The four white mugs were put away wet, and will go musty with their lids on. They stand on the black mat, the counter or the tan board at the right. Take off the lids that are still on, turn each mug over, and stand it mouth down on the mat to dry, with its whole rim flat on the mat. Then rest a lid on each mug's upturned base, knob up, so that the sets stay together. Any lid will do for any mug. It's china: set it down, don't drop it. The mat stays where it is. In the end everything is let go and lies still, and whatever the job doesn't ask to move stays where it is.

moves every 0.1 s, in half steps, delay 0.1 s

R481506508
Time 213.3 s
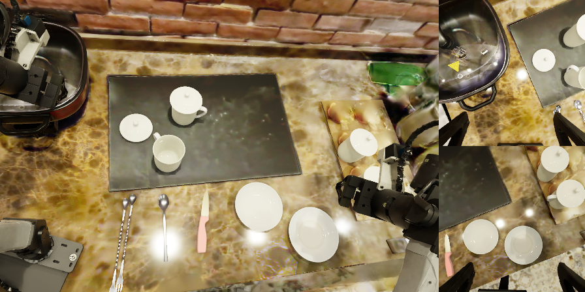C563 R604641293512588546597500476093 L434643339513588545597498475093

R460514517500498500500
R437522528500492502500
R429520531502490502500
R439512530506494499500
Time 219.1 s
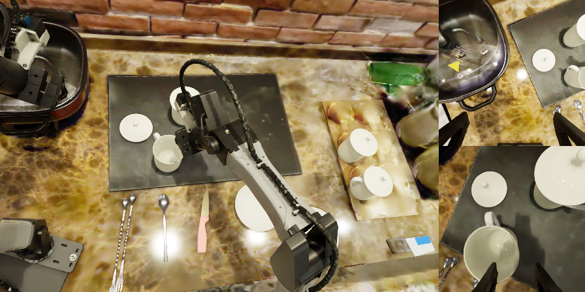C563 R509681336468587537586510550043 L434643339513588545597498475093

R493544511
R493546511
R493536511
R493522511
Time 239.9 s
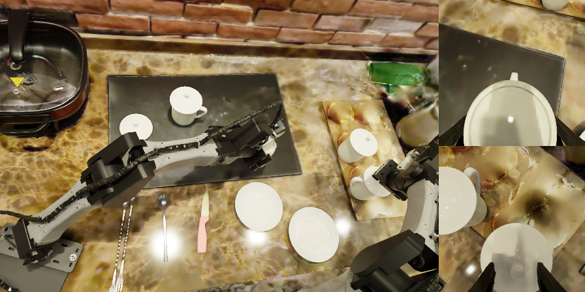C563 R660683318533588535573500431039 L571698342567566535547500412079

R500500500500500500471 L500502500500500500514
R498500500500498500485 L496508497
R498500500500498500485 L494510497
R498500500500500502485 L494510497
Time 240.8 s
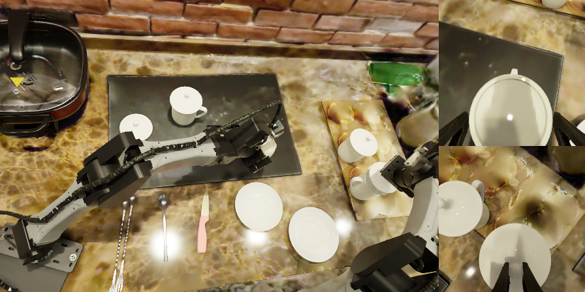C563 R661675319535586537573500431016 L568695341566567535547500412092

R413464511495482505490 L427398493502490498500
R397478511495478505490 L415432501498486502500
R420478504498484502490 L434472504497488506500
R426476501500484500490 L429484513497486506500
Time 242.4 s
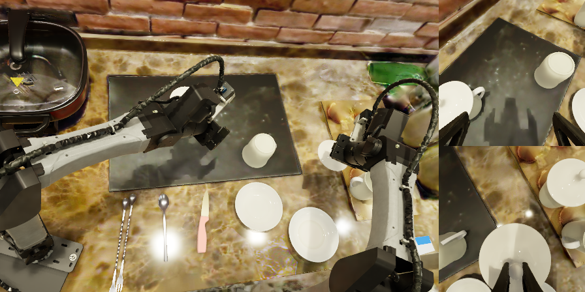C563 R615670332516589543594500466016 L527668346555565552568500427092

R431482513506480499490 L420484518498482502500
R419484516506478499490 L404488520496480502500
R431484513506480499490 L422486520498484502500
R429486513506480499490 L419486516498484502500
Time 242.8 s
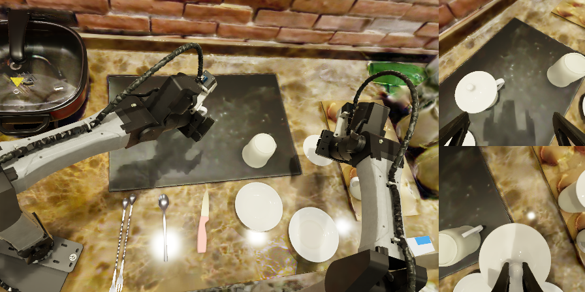C563 R604670335511589545597500476016 L516664349551565557574500433092

R429486513506480499490 L419488514498484502500
R417486517506478499490 L404488518497480504500
R431486513506480499490 L421490514498484502500
R431488515504482499490 L423488512498484502500
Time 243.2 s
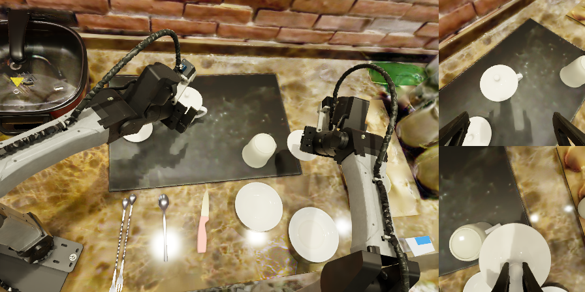C563 R592670337506589546599500486016 L504661352546565561580500440092

R432492517504482499490 L419492510496484502500
R422494522504478499490 L407490516497482504500
R434494522504482499490 L425492512496486502500
R448510523504486499490 L430492507496490502500
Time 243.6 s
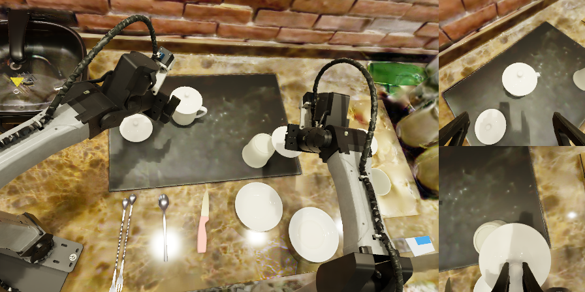C563 R581670339501588547600500497016 L492657356540564566585500448092

R462522519504492499490 L436498504494492503500
R466530516502494500490 L434500506495492505500
R465536512 L442498503497494504500
R473532511500496500490 L459500497
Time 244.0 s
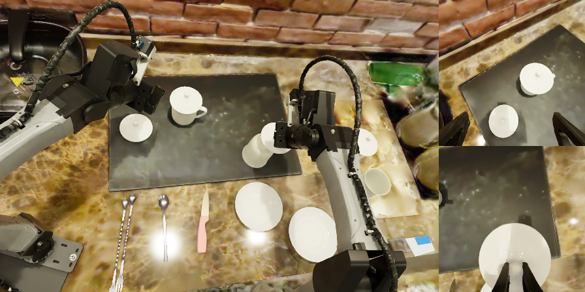C563 R574672341499588548600500503016 L482655358535564568589500455092

R485532508 L467500496
R495530507 L471502496
R497530504 L471504498
R497528504 L475502497496502502500
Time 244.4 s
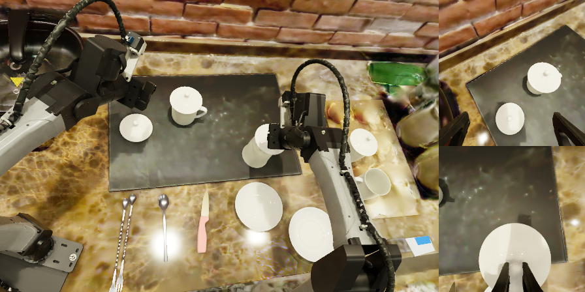C563 R572676342498588548600500504016 L477654359533564569590500457092

R497526504 L477502495
R497526504 L477500495
R496526502 L475498497
R496520502 L481496496
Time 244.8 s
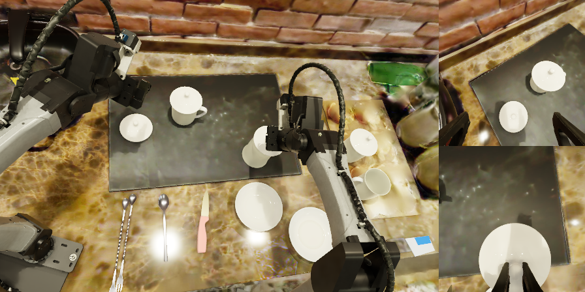C563 R572679342498588548600500504016 L474654360532565569590500457092

R496516502 L489498493
R496510502 L495500493
R496510502 L495498493
R496512501 L495498495
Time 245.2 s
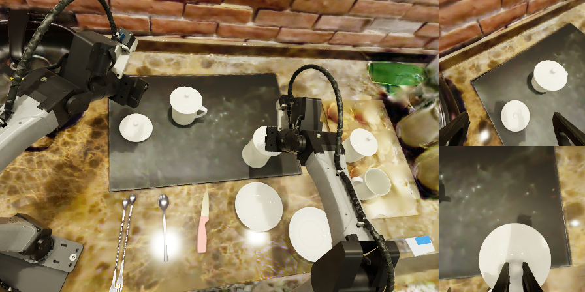C563 R572680343498587549600500504016 L473654360532566568590500457092

R498512500 L495498495
R498512498 L495498495
R498508498 L496500497
R498504500
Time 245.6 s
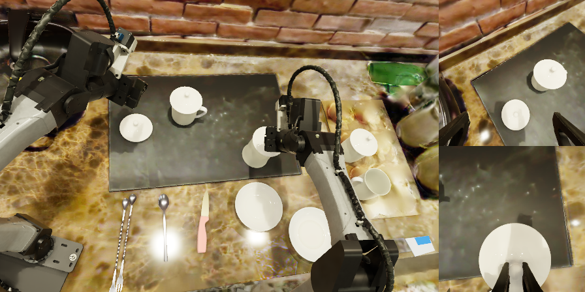C563 R572681342497587548600501504016 L473654359533566568590500456092

hold
L500504500
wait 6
R501478496500500500534
R501454492500500500534
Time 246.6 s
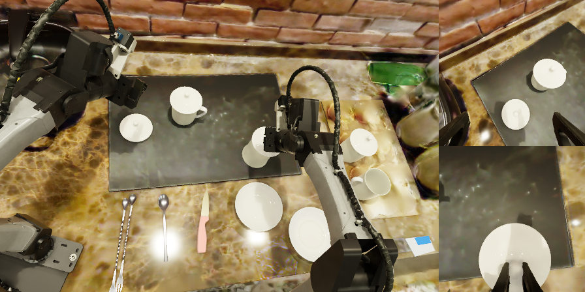C563 R572681343498587549600501504019 L473654359533566568590500456092

R516424482500504500526
R533402472498506500500
R559422458496514502500
R582446447496522502500
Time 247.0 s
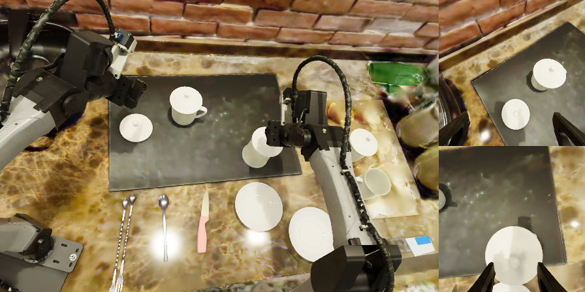C563 R573672344498586550600500503049 L473654359533566568590500456092

R593468438496528502500
R564478449497520504500
R560486452497522504500
R567494455499524504500
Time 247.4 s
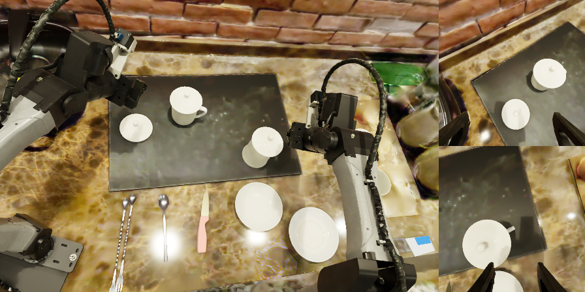C563 R587667338504587550599501489049 L473654359533566568590500456092

R580498449499530504500
R567492457501524504500
R564486462504524503500
R568488463506524503500
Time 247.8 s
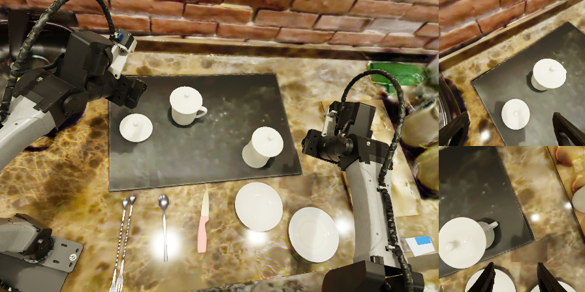C563 R597669334509588547597502477049 L473654359533566568590500456092

R580492460506528503500
R566488467506524501500
R563488470506524501494
R564488468506526503494
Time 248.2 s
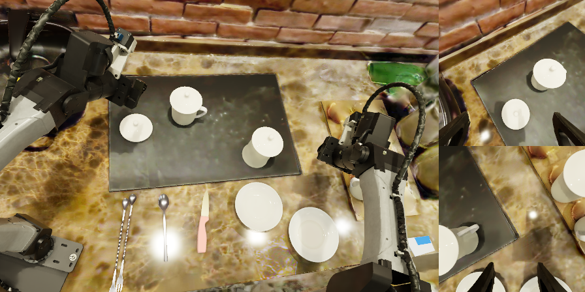C563 R609671329514588545593504463048 L473654359533566568590500456092

R578492462506530503500
R566490465506524501500
R562490468506524501500
R565492470506524501500
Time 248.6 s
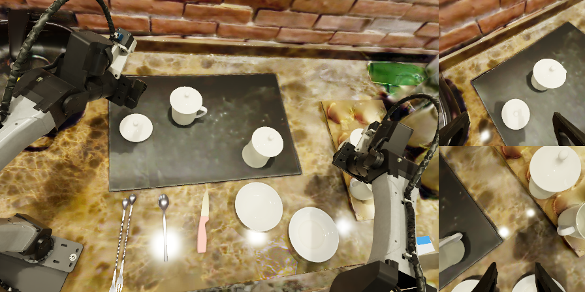C563 R620672325520588544587505451043 L473654359533566568590500456092

R578494466506528501500
R565496470504524501500
R565502470502524504500
R567506471502526504500
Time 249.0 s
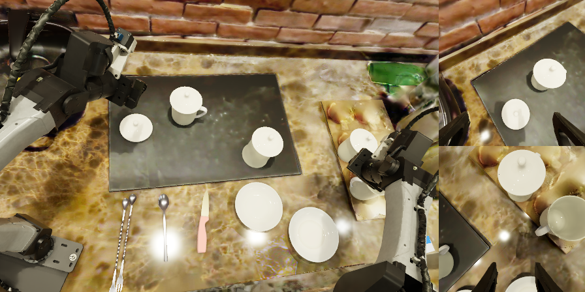C563 R632671320526587543579507439043 L473654359533566568590500456092

R581510470502530504500
R569504475502524504500
R570498479504524501500
R574494478506526501500
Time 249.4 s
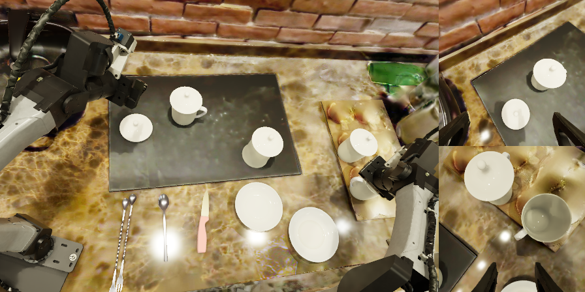C563 R641674316528588539571508430043 L473654359533566568590500456092

R584498475506530501500
R571498475504526499500
R564502478502520500500
R556500483502514500500
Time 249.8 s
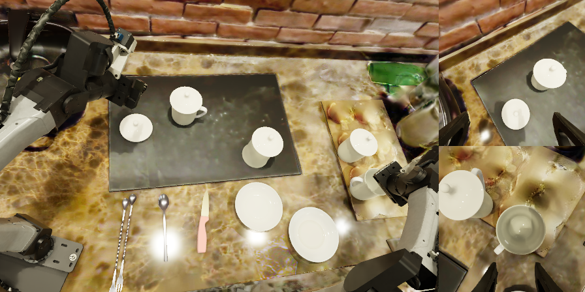C563 R653676313533588536561509421043 L473654359533566568590500456092

R559500484504514499500
R554500481504512499500
R542500483502510500500
R529502492502506500500
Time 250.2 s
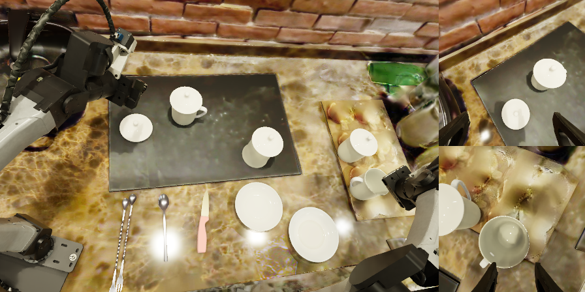C563 R660678310535588533555509417043 L473654359533566568590500456092

R522504499
R518508498
R518508498
R516510496
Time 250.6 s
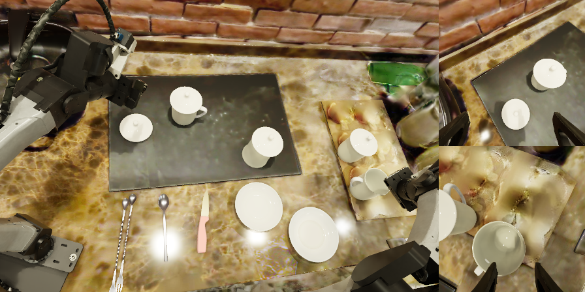C563 R663679310536587533554510416043 L473654359533566568590500456092

R514514496
R511516495
R507516491
R505514489
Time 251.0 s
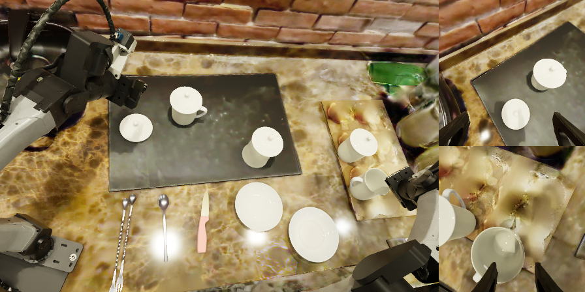C563 R665680311537587534554510416043 L473654359533566568590500456092

R503512490
R503510492
R501510490
R501510490
R501508492
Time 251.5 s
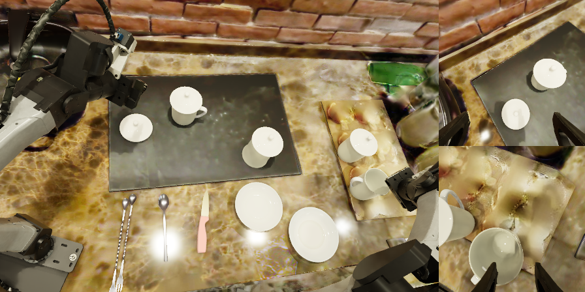C563 R665681311537587534553510416043 L473654359533566568590500456092

R499506496
R498502498
R496502501
hold
hold
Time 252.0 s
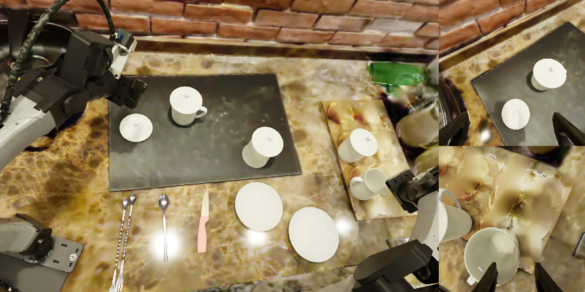C563 R666681310537587533553510416043 L473654359533566568590500456092

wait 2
R502516500
R506532501
R511542505
R515542508
